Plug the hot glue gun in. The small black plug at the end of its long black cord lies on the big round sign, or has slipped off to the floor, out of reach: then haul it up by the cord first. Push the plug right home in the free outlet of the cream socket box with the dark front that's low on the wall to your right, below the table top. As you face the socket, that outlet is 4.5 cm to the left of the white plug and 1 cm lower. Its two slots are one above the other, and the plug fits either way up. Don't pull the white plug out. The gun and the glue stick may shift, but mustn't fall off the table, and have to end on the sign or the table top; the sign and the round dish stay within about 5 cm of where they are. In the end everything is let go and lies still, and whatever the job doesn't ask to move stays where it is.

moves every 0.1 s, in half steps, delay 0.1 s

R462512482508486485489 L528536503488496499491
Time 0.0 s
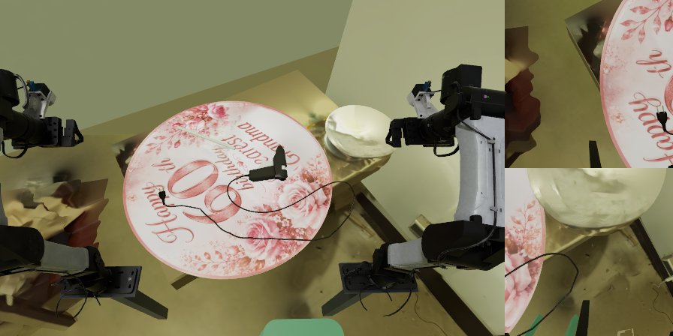C556 R600643366497590544600502501095 L379641366499588547600499504095

R424526466517472468489 L559570507473492497491
R396532449525460457483 L582600509463490494486
R400516449535464452488 L582610509459482494490
R415514461541470449483 L573610508459476496486
R418520471541476449488 L573606508460474498491
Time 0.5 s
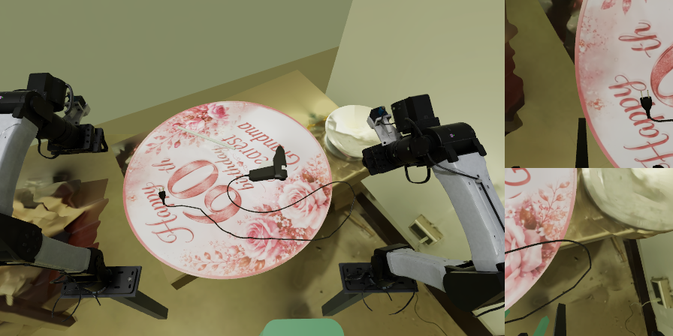C556 R579650356500586551593482531071 L393656368502596529600497503075

R422524472541480449483 L575606508462474498486
R424518472543482451488 L577608507460476498490
R425514474547482452483 L579608503460476498486
R422516472547482452488 L581608503460478498490
R422520470545478453483 L585606501457478497486
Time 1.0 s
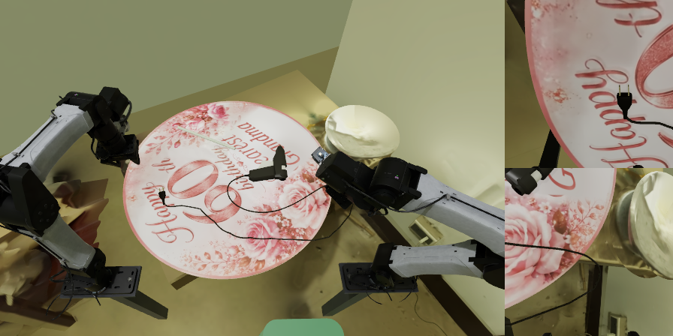C556 R555659345506573568568447551043 L410678371501600504599498513052

R420516469545476453488 L589604500457478495490
R456502485537486470494 L560564499471482495495
R488488499528496483500 L534526496483486496500
R515476512520504496500 L511494491494490497500
R519478512516504496500 L505486491496494498500
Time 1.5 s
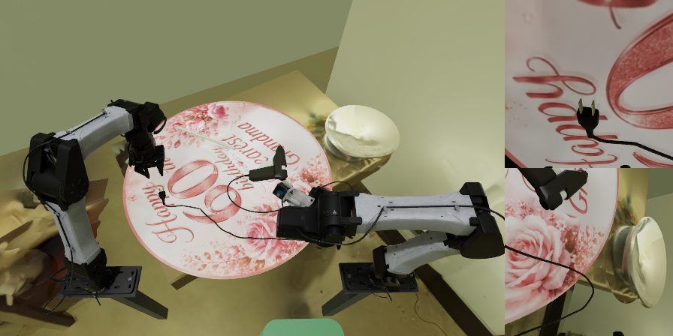C556 R540665338508559580546426550029 L422695373503599485598500521040

R517482508512504497500 L501490488494496501500
R517484508510504497500 L501490488494498501500
R515486506508502497500 L499492488494498501500
R510490503 L498494486494498501500
R508494501 L497496488
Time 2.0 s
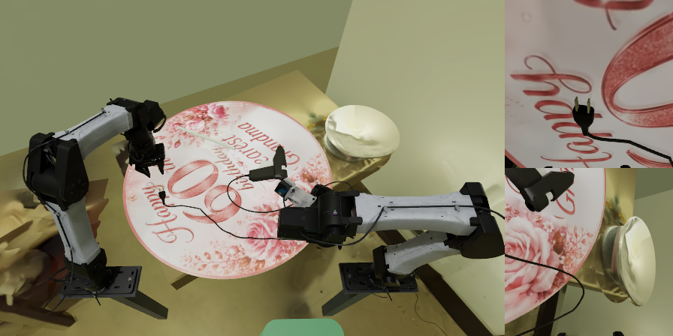C556 R542663340510555583546424545029 L423694373504599485597500523040

R504500500 L499498492
hold
hold
hold
hold
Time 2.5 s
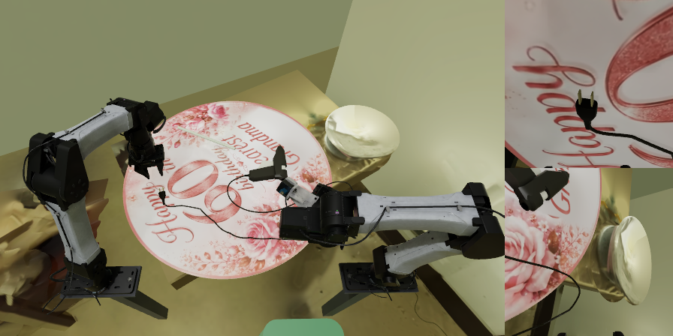C556 R543662340510554583546423544029 L423694371504598483597501524040

L499528494
L501556488502498500500
L500562486
L503560494506496499500
L509552505510496497500
L509550505510496497500
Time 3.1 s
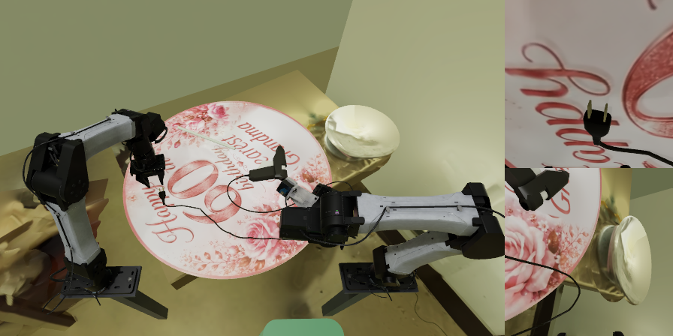C556 R543662340510554583546423544029 L421703367503598480597503526040

L509540505508498497500
L509534505508500497500
L509532505506500497500
L506532501
L504526502
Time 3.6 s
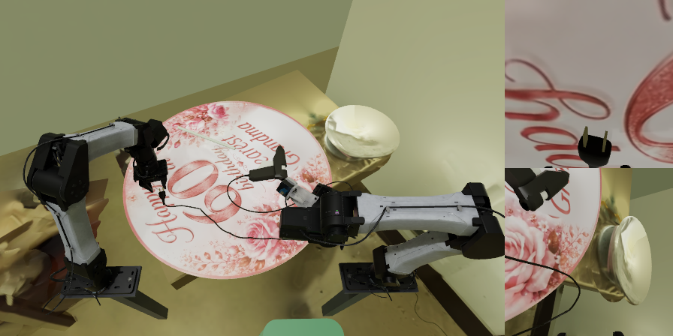C556 R542662340510554583546423544029 L422709367504598482596501527040

L504528498
L504530496
L503534494
L504534496
L504530496
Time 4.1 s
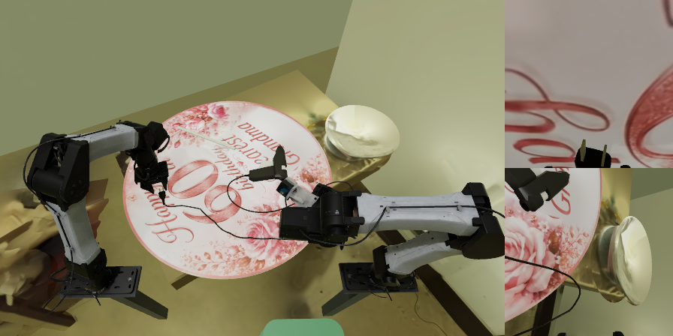C556 R542662340510554583546423544029 L422711367505599484596500527040

L504526496
L502522496
L501522494
L501522494
L501520494
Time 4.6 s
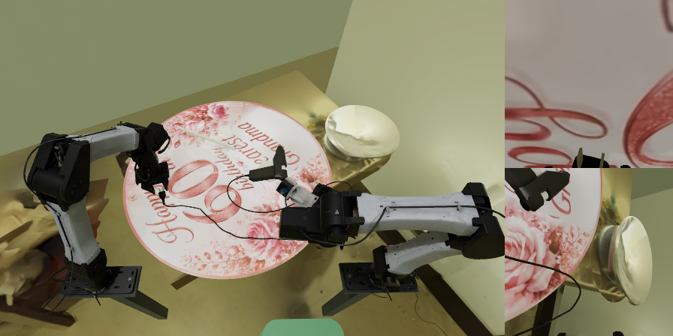C556 R542662340510554583546423545029 L423713367505599484596500527040

L502512496
L500504500
hold
hold
L500498500500500500460
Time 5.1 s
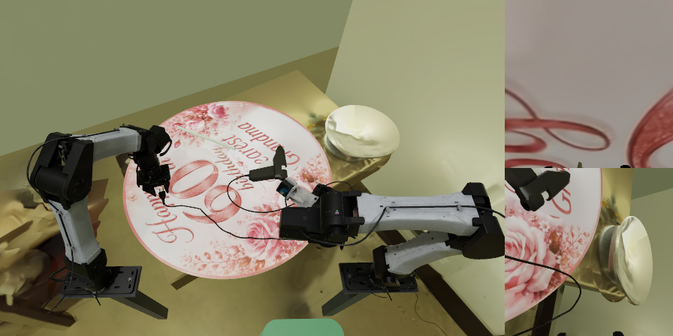C556 R542662340510554583546423545029 L423715367504598483596500527040

L500498500500500500460
L498500500500500500478
L498498500500500500479
L500498500500500500479
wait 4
R461512496512488485500 L500454500
R422524491525476469500 L500408500
R390534488535468456500 L524382497498492496490
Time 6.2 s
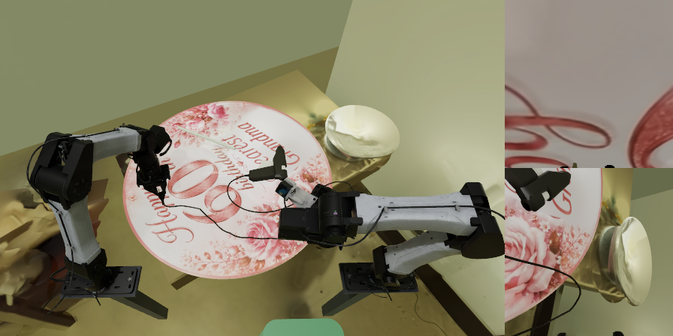C556 R540664339510553584542421545029 L423714367504598482596501527022

R378532489543464455500 L545372493497482492490
R374518492546462461500 L584394477488466485490
R368506493548460464500 L611420464478452480490
R364502491548458462500 L628438460471442477490
R362506489548458460500 L637450463469436475490
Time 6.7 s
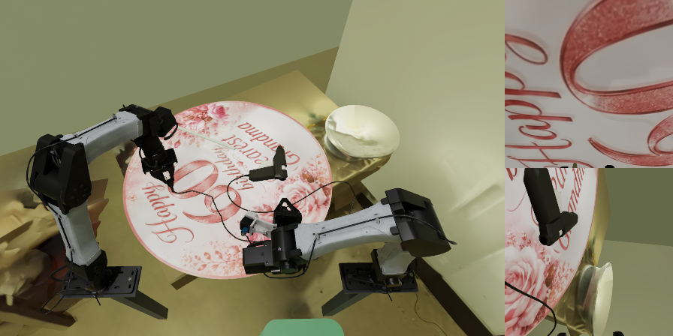C556 R519676336502532595502405532029 L437695367514597482591494540022

R360508487550458458500 L639458466467432476490
R362512485551460456500 L642462470467430476490
R353514482553460454500 L646458478469428473490
R335516478557456449500 L653454487471428471490
R361504479550462458500 L610464498479446476490
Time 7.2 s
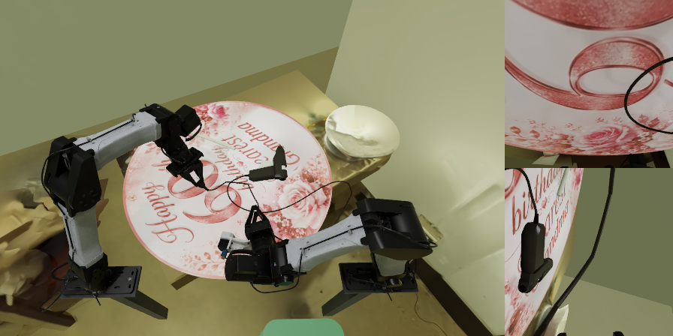C556 R500682335485515598474404511029 L463688360535590476569492572022

R391492480544468465500 L567476507486464483490
R420480483539474473500 L531486511493480491490
R444472486532478482500 L516490514497488494490
R462466488527482491500 L511492513499492494490
R477466491520488500500 L511492513501496494490
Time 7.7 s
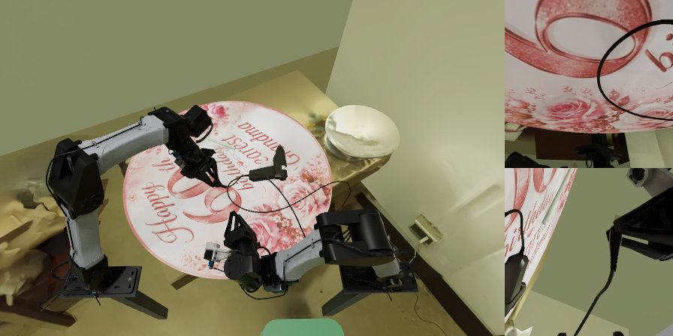C556 R487687334476505597457410494029 L473685359545586476555494583022

R485466492513492507500 L509494511501498494490
R489472491507494509500 L505494509
R491484493505494508500 L501498506
R493492493503496506500
R493496493503496506500
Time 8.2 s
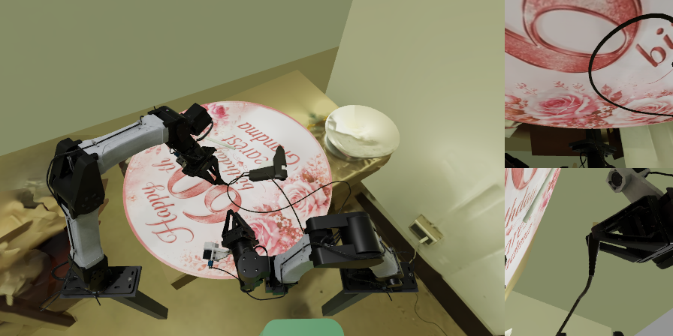C556 R486683333473500596456411488029 L474684360548585477554493584022

R493500493501496506500
R494502497
R496502498
hold
hold
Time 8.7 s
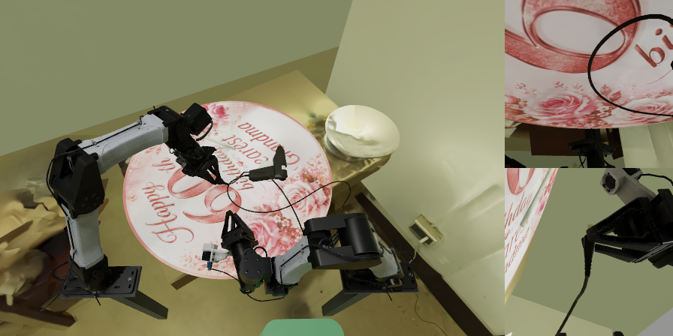C556 R485682333472499596459410486029 L474684360548585477554492584022

hold
R491500525
R481500550502498502500
R474500571
R473500585504498502500
R471498580504496502500
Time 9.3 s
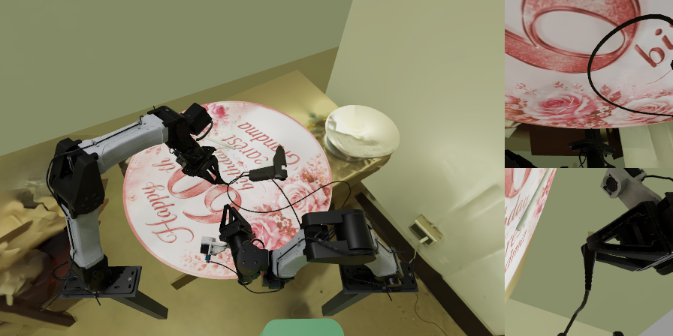C556 R483683340471498596459410486029 L474684360548585477554492584022

R467500568504494502500
R473500545504494500500
R476500537504494500495
R482500534504496498495
R485500528
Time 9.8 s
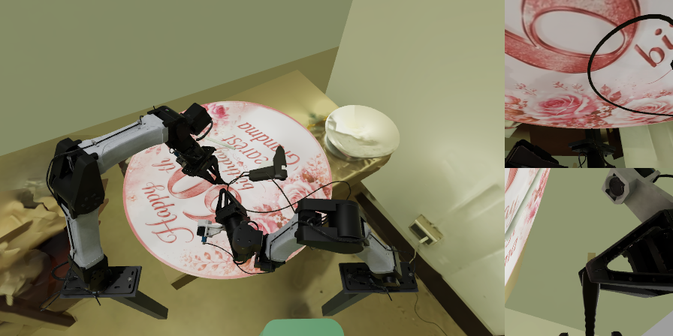C556 R479683351470496595461409484026 L474684360548585477554492584022

R489500529
R489500527
R489500525
R492500521
R494500521
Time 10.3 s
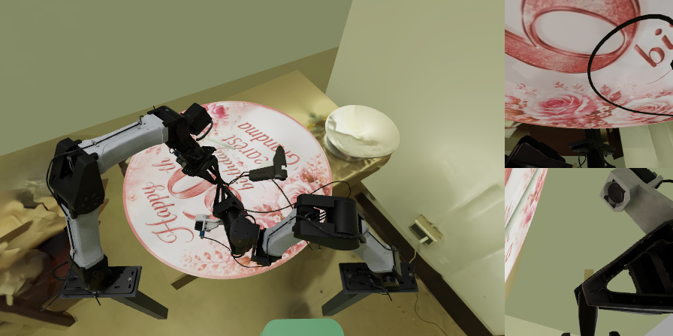C556 R477682355469496595461410483025 L474684360548585477554492584022

R494500521
R493498525
R493498527
R494500521
R498502514
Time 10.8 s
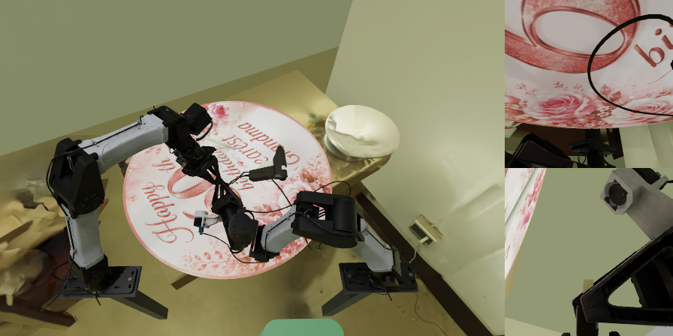C556 R476682358468496595461410483025 L474684360548585477554492584022

R499502508
R499500508
R499500508
R499500508
R499500508
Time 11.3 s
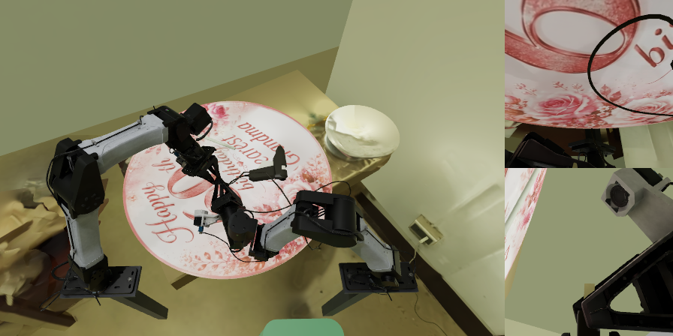C556 R476682359468496595460410483025 L474684360548585477554492584022

R501500506
hold
hold
hold
hold
R500500500500500502476
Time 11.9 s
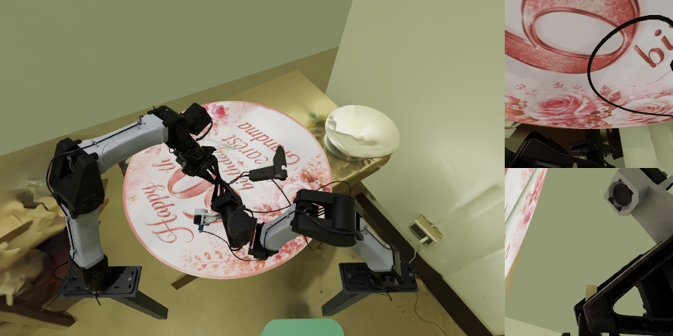C556 R476683360469496595460410483024 L474684360548585477554492584022

R500500500500500502476
R500500498500500500488
R500498500500500500488
R500498500500500500488
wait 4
L500500498500500500514
L500500498500500500515
L500500498500500500513
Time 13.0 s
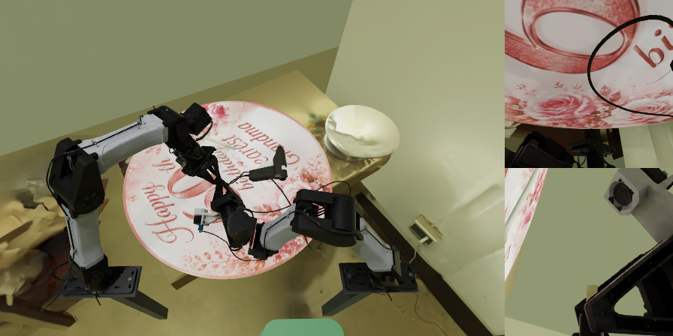C556 R476683360469497595460410484012 L474684360548585477554492584029

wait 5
L490474503
L478450504
L459418515
L445390528
L431376532
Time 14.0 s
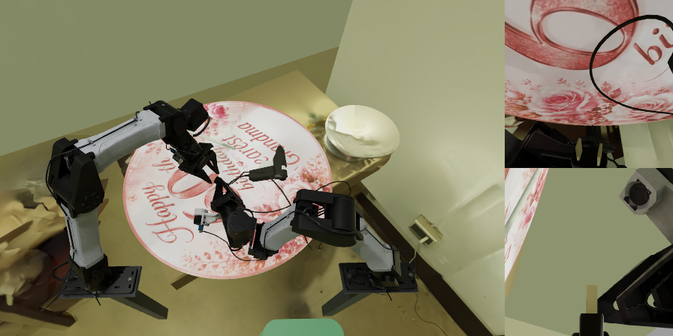C556 R476683360469497595460410484012 L471679362548585478553492584036

L424378525
L442428502491504505500
L464478484485506508500
L481510472483506508500
L490510483489504505500
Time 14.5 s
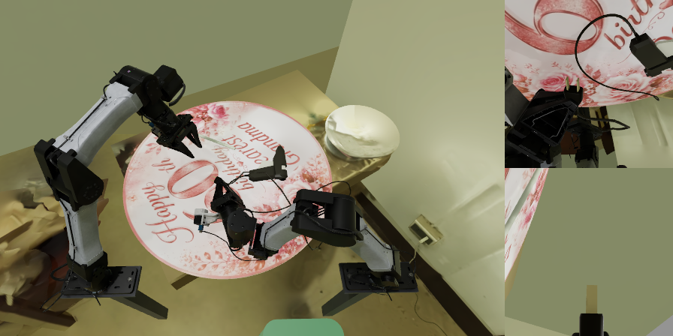C556 R476683360469497595459410484012 L462660369549585481552488585036

L497504490494502503500
L499502492
L499502494
hold
hold
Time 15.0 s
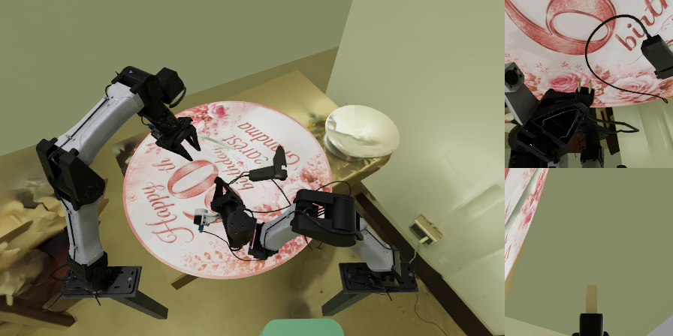C556 R476683360469497595459410484012 L461661367548585478553491584036

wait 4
R531484505486506520490
R562468511470512540490
R590452516458518557490
R603444523451524568490
R607458522447526568490
R611486518443526563490
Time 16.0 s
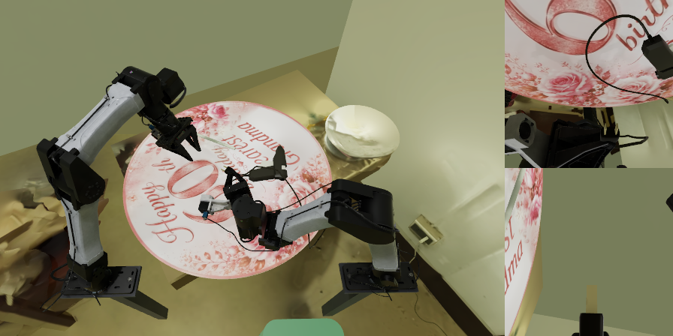C556 R486671362474506596487401502012 L461661367548585478553492584036

R612506514440524557490
R612510510438524557490
R610510508438522557490
R607502506438522559490
R601492505440522561490
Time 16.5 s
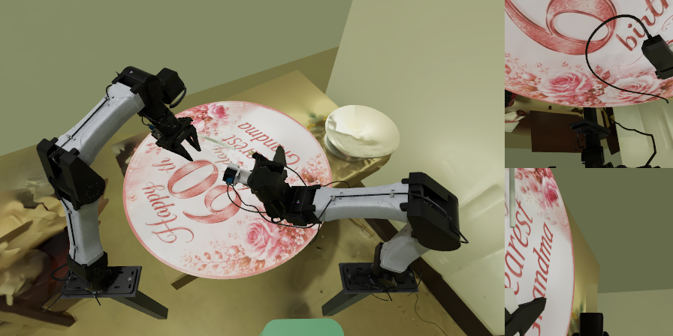C556 R506662367481529594529410533012 L461661367548585478553492584036

R597480503441522565490
R593476502441522565490
R591476500439520565490
R588478498439518565490
R584480495439516565490
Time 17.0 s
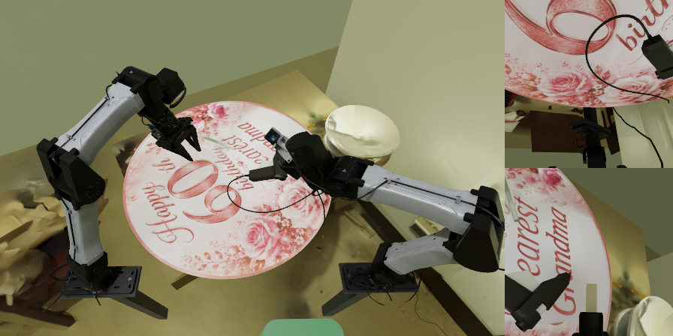C556 R527652372478549584567445550012 L461661367548585478553492584036

R583484489439516567490
R583486485439514567490
R590502478450522554490
R596512473458530541490
R607530466465538526490
